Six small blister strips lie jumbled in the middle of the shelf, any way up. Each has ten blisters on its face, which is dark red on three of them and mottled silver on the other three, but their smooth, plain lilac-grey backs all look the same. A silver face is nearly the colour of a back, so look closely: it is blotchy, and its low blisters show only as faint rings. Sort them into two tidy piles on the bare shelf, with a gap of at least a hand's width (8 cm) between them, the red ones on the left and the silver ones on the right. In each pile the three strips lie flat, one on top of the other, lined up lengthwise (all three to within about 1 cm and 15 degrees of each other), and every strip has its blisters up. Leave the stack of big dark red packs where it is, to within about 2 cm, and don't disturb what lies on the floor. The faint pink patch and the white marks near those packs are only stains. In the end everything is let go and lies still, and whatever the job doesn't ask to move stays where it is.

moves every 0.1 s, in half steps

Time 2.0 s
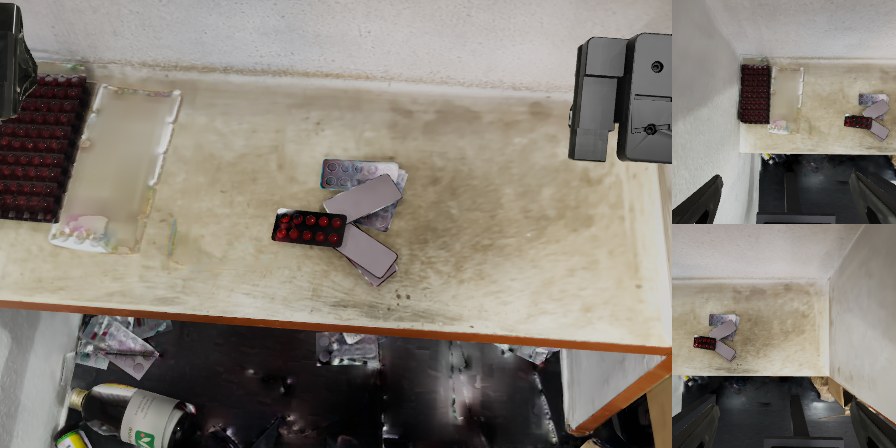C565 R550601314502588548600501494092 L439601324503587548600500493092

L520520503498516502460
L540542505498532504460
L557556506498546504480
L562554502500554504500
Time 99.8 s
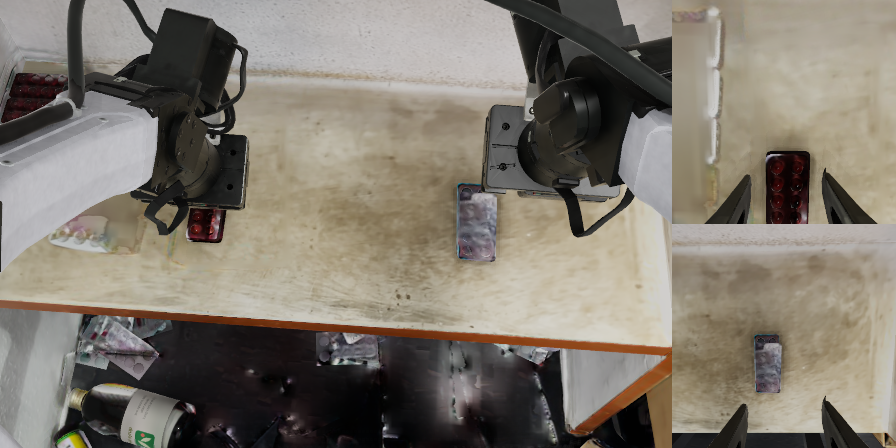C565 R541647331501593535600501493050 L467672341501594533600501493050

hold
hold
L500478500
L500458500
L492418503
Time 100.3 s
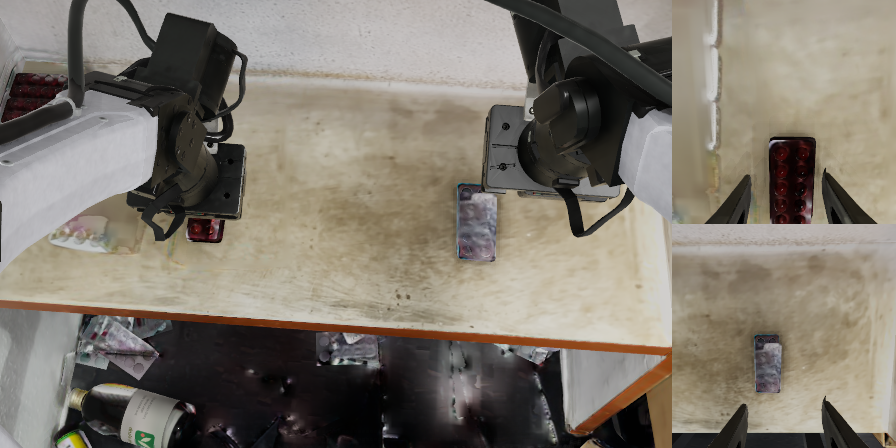C565 R541647331501593535600501493050 L466673338500596528600502493050

L489376517512502497500
L477354520520504495500
L463356513520504495500
L471402510514502495500
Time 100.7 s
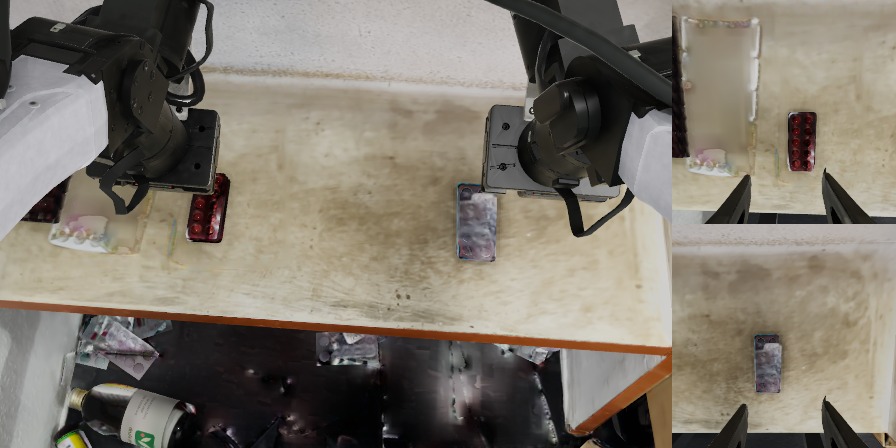C565 R541647331501593535600501493050 L462654336499595530600503493050

L489440515512504495500
L501468514508504495500
L501476510506502496500
L501474512508500493500
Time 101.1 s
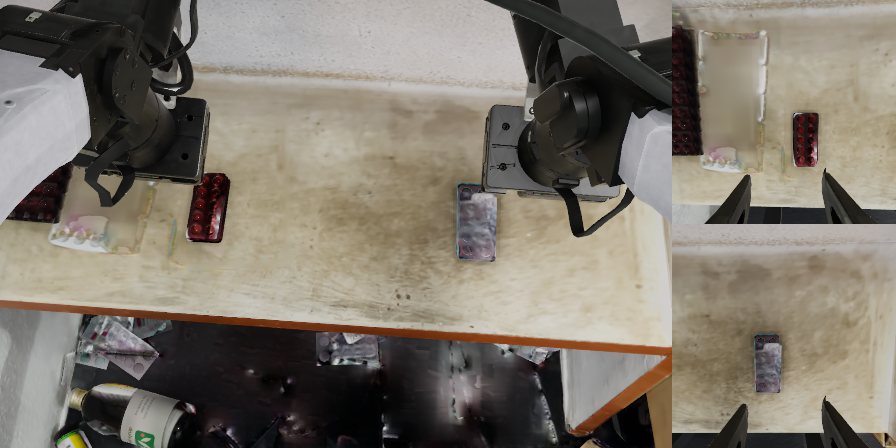C565 R541647331501593535600501493050 L461651336499595531600504491050

L501474512506500494500
L501476510506500496500
L503482508506500496500
L502490504
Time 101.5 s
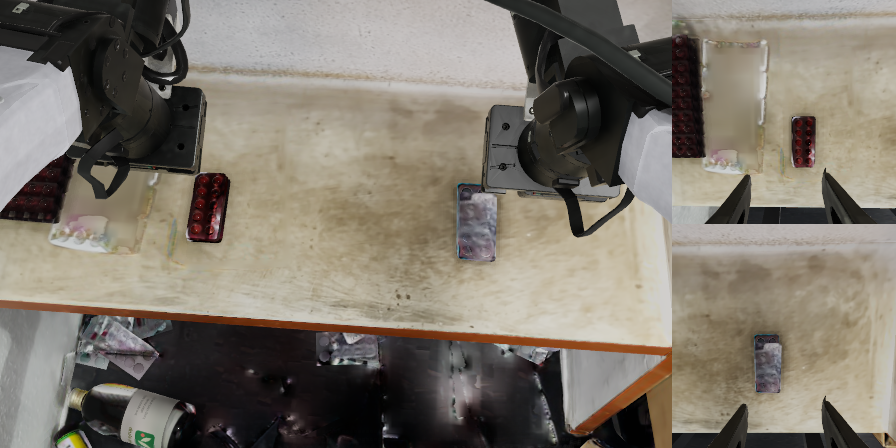C565 R541647331501593535600501493050 L461649337501594533600502491050

L500496502
hold
hold
hold
hold
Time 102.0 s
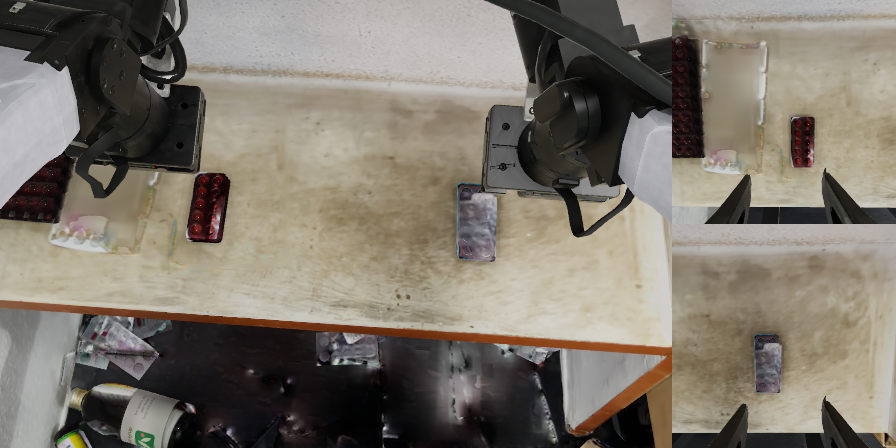C565 R541647331501593535600501493050 L461649338502594533600501491050

R489520479492500501464
R477540459486502501464
R477548451484504501483
R480568441478508502500
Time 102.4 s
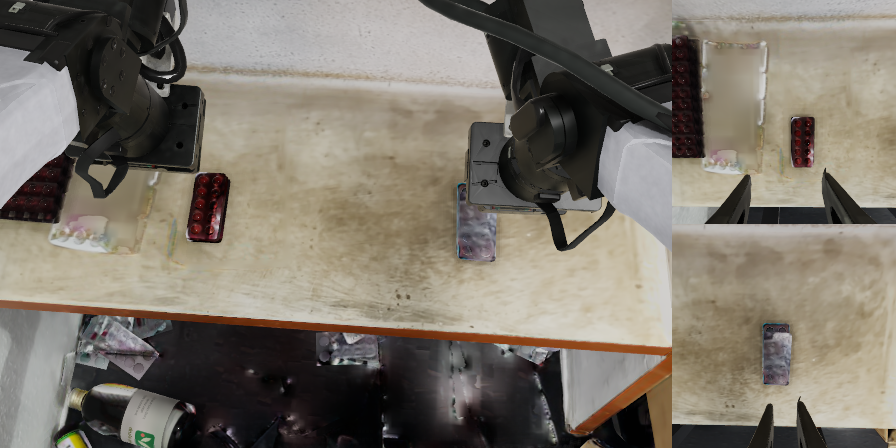C565 R538650327501595532600501495015 L461648338502594533600501491050

R482576437478510502500
R484572441478510502500
R487570453480510503500
R490566465484510503500
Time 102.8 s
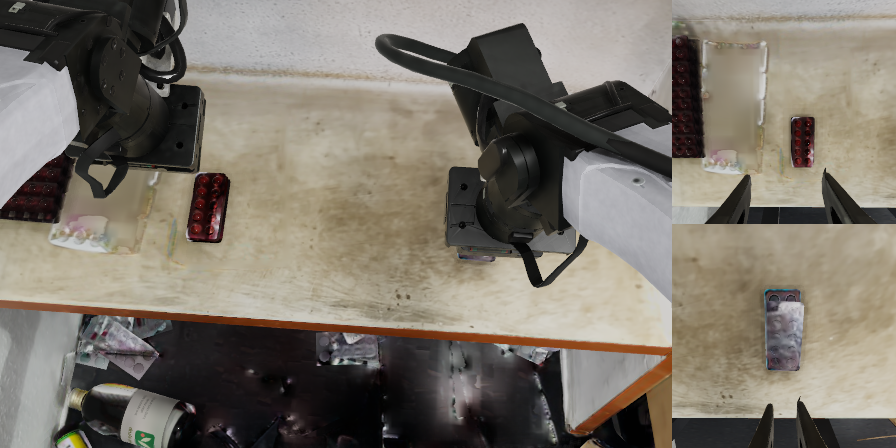C565 R534659321501597523600500493015 L461648338502594533600501491050

R494564466484510503500
R496558466486508503500
R498548472488508503500
R498542476490508503500
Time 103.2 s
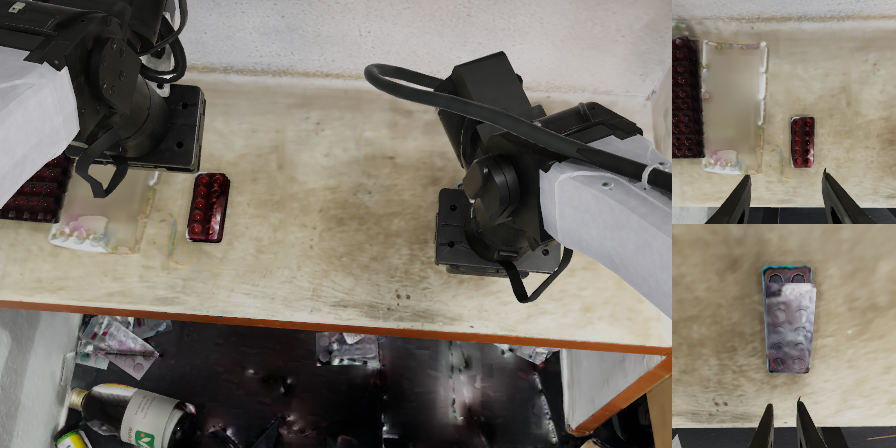C565 R533665318501598518600501492015 L461648338502594533600501491050

R501538480492506501500
R503538480494506500500
R503536482494506500500
R505536480494506500500
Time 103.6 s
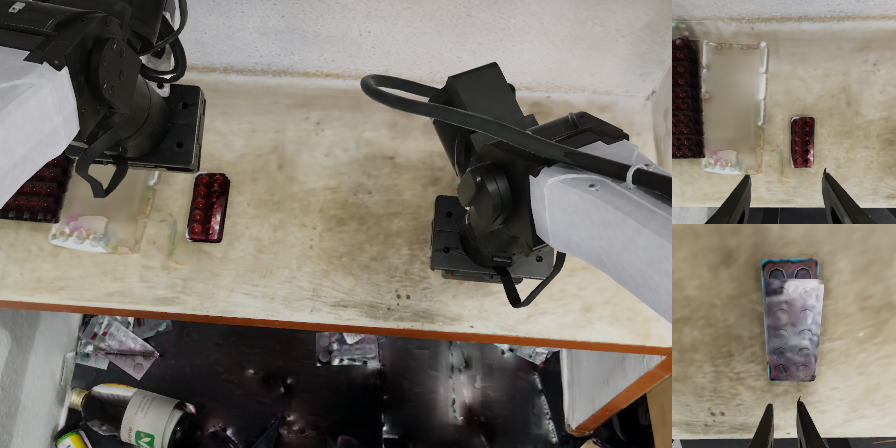C565 R533669318500599517600501491015 L461648338502594534600501492050

R505536482494504500500
R505530480494504500500
R505524480494504500500
R505518482496504500500
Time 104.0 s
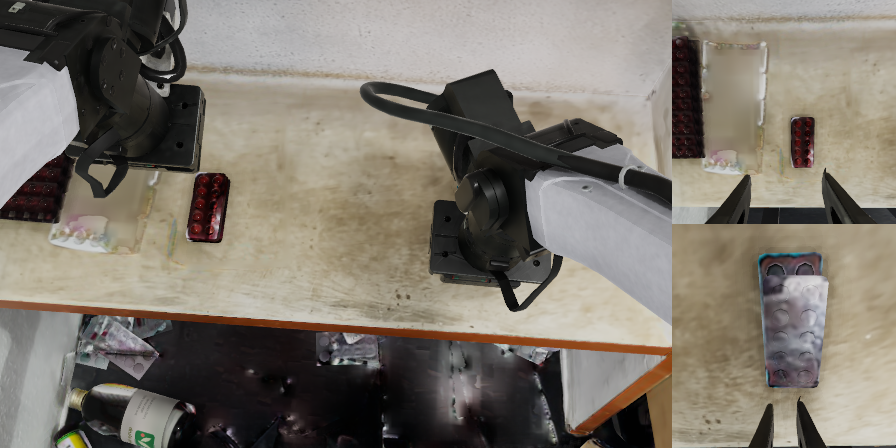C565 R533670318500599517600501491015 L461648338502594534600501492050

R505518482
R505518482496504500500
R505512486
R502504494
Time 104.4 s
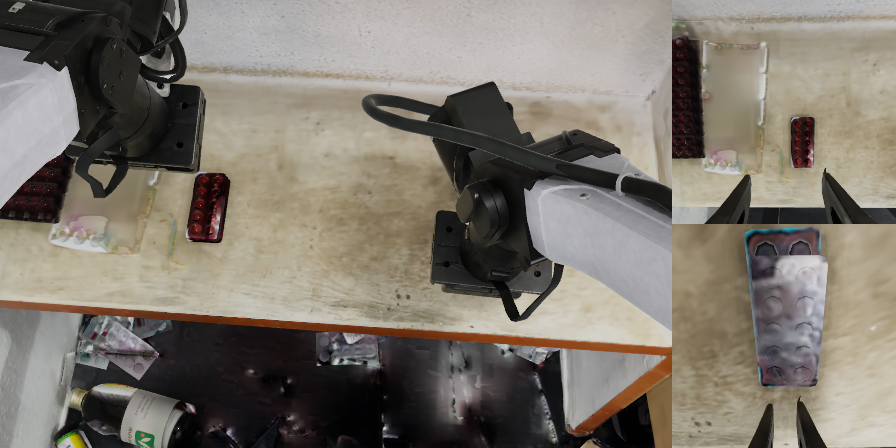C565 R533673316501599515599501490015 L461648338502594534600501492050

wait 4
R503498508
R503498516
R503498516
R504498522
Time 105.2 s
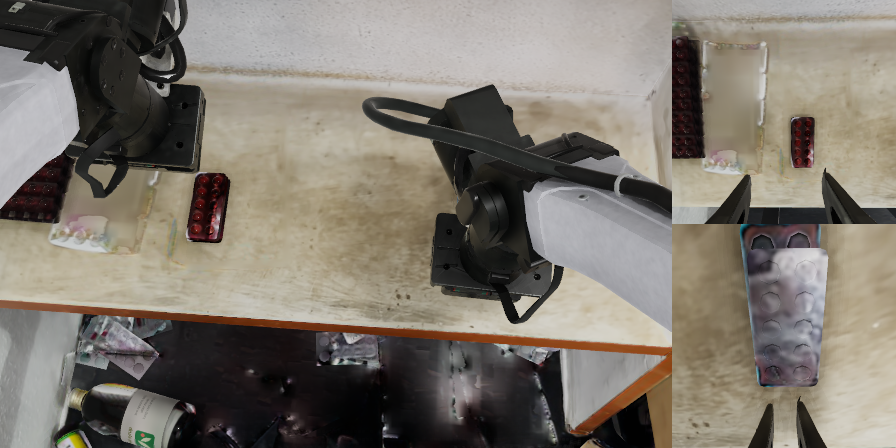C565 R533673316501599514599501489015 L461648338502594534600501492050

R504496528
R504494530
R504492536
R504492536502500500500
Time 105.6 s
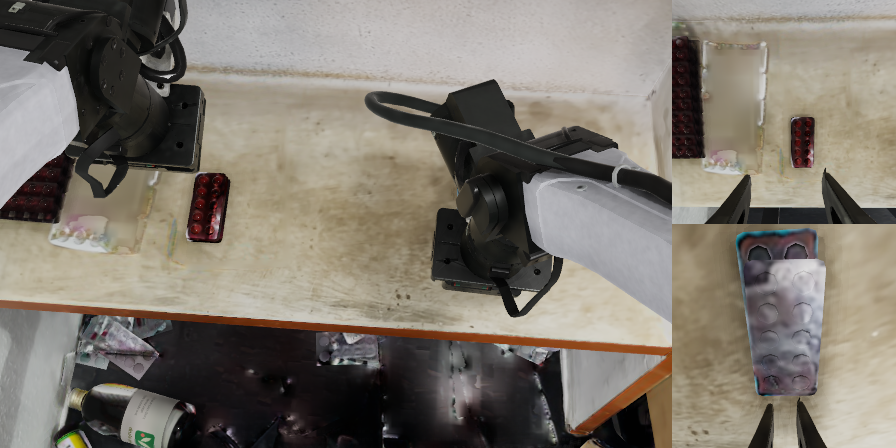C565 R534674317501599514599501488015 L461648338502594534600501492050

R504492536
R504492528
R503492520
R503492518
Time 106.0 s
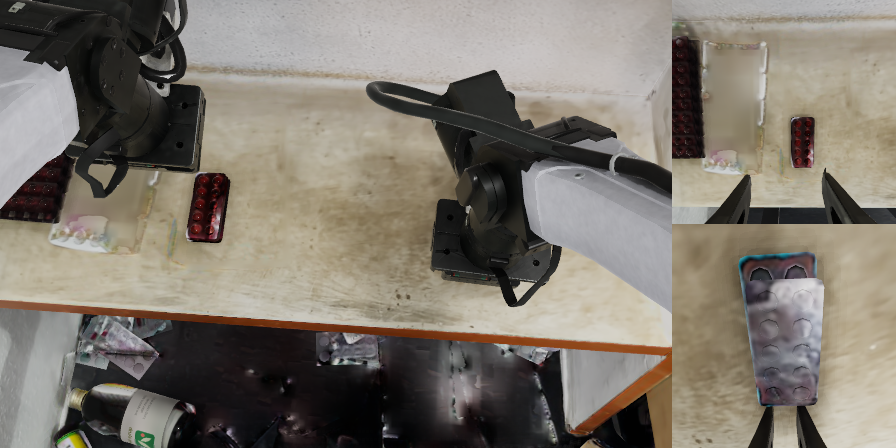C565 R534674319501599514599501487015 L461648338502594534600501492050

R503492518
R503492518
R503494514
R502496506
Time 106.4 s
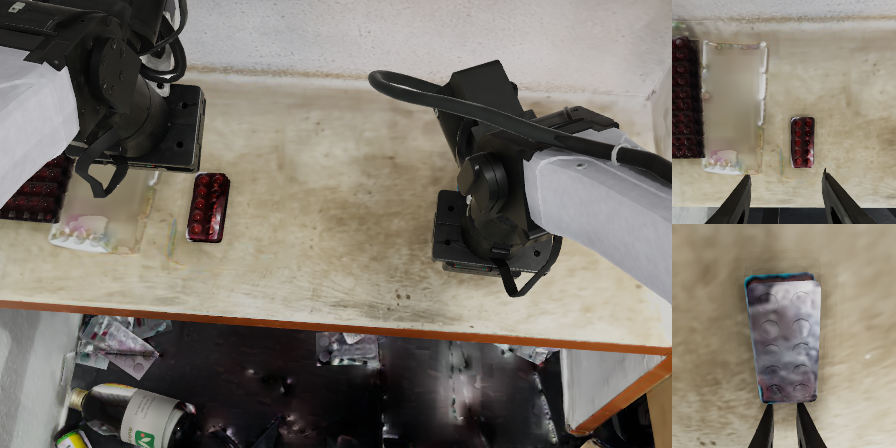C565 R534673321501599515599501488015 L461648338502594534600501492050

R502500502
hold
hold
hold
hold
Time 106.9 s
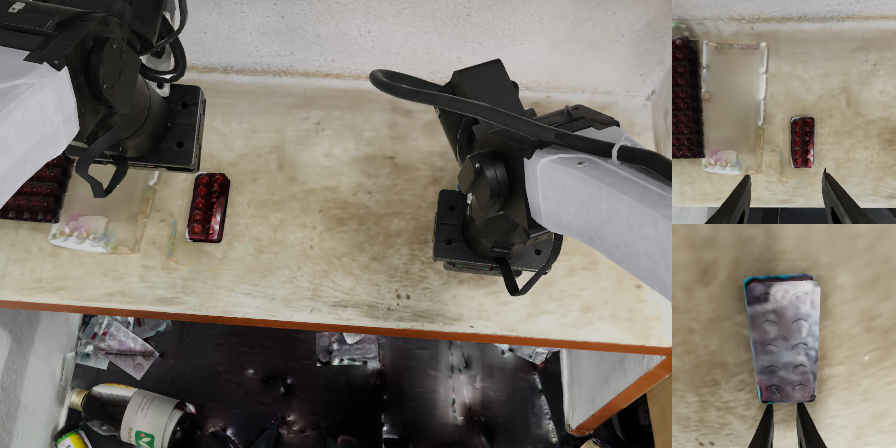C565 R534673321501599514599501489015 L461648338502594534600501492050

R500494494502500500536
R499492488500500500536
R499470486500500500517
R497448486
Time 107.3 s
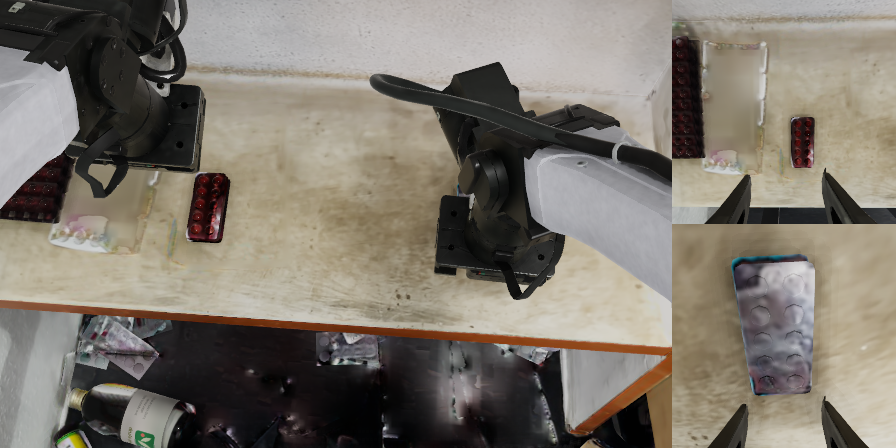C565 R535672319502599510599499489050 L461648338502594534600501492050

R499418512516498501500
R502396536528498502500
R515396547532496500500
R528404554532496498500
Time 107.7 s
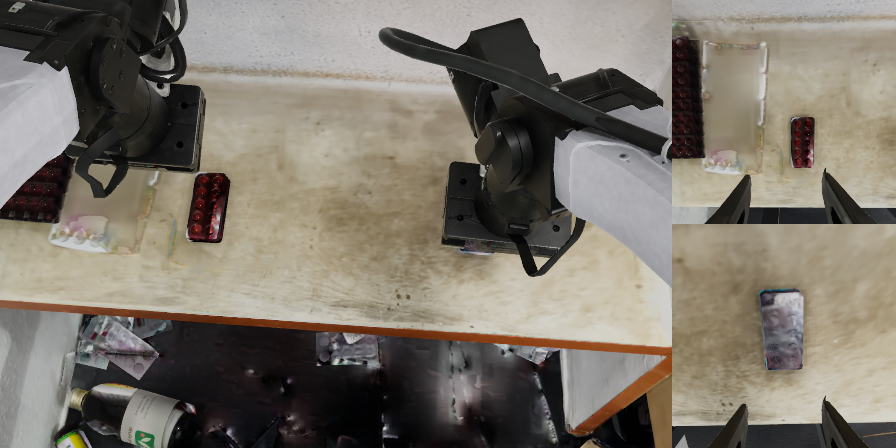C565 R535659323500598520599502490050 L461648338502594534600501492050

R538414560532496496500
R540418559532494494500
R527438538524494494500
R515458521516496495500
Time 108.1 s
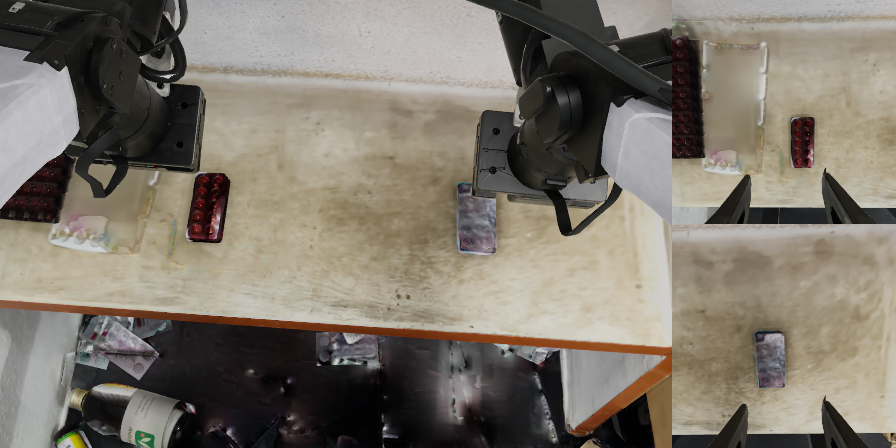C565 R540650331501595531600502491050 L461648338502594534600501492050

R507474510510496497500
R504478506510498497500
R504478506508500497500
R504480504508500499500
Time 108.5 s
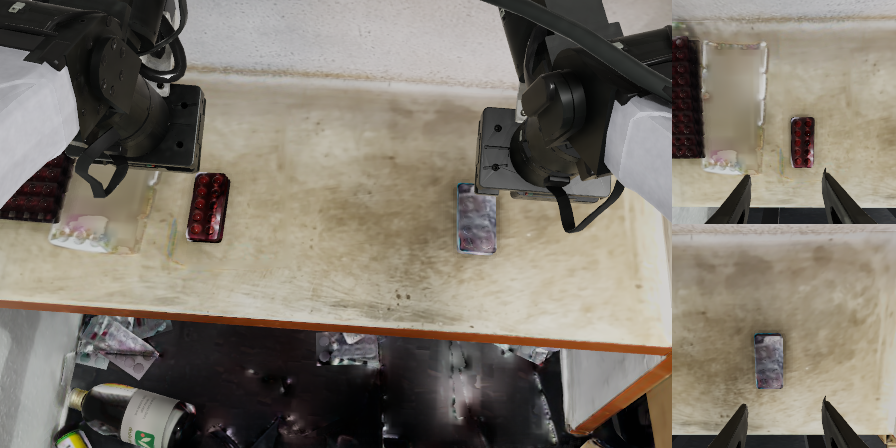C565 R541650332501595531600501493050 L461648338502594534600501492050

R502480504508500499500
R502486502506500500500
R500494502
hold
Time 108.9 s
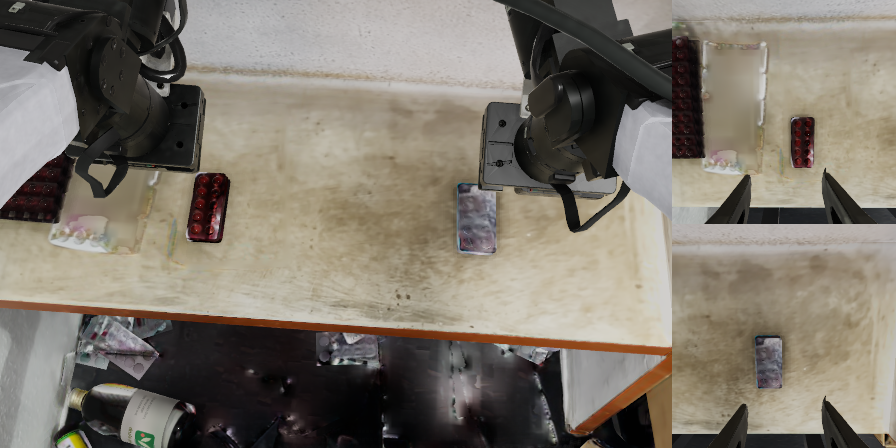C565 R541647332502594534600501493050 L461648338502594534600501492050

hold
hold
hold
hold
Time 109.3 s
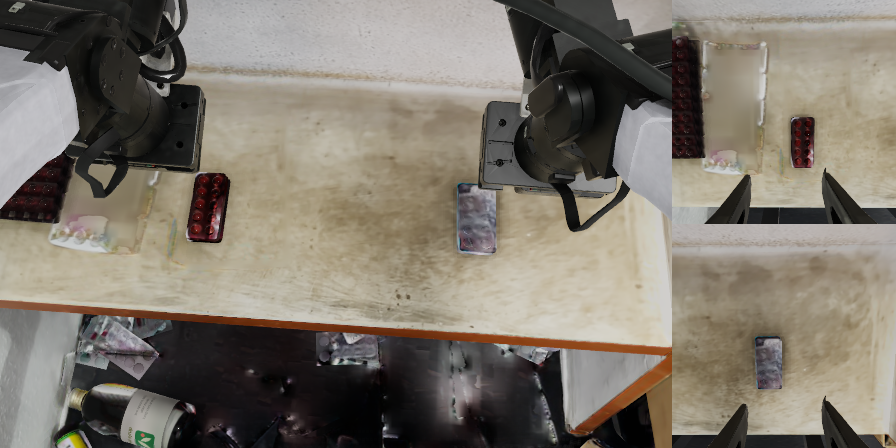C565 R541647332502594535600501493050 L461648338502594534600501492050

hold
hold
hold
hold
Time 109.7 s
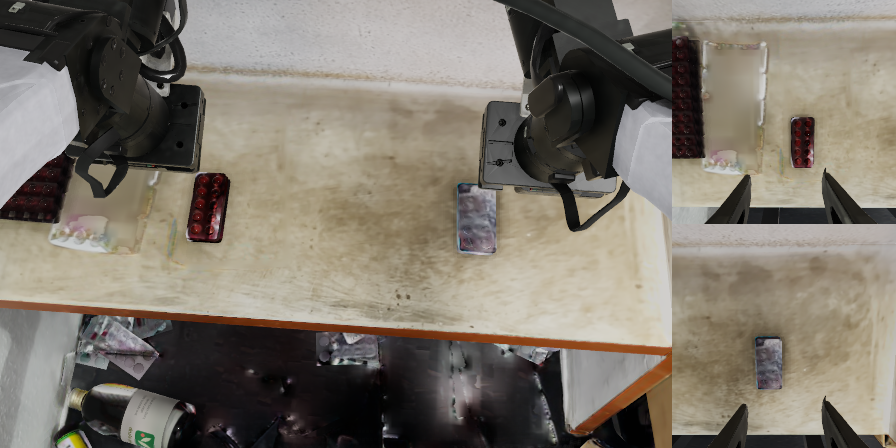C565 R541647332502594535600501493050 L461648338502594534600501492050

hold
hold
hold
hold
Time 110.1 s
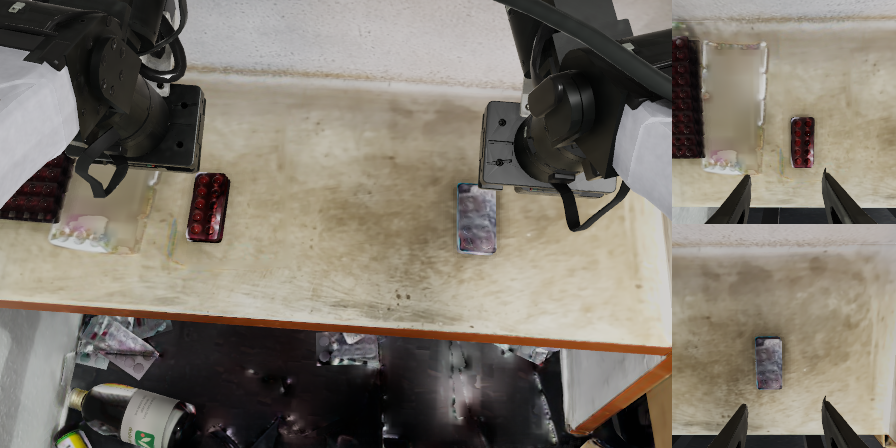C565 R541647332502594535600501493050 L461648338502594534600501492050

hold
hold
hold
hold
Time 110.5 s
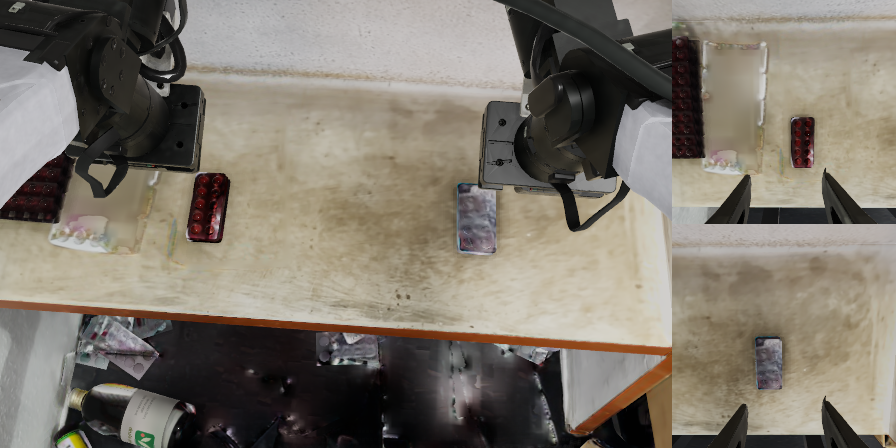C565 R541647332502594535600501493050 L461648338502594534600501492050

done
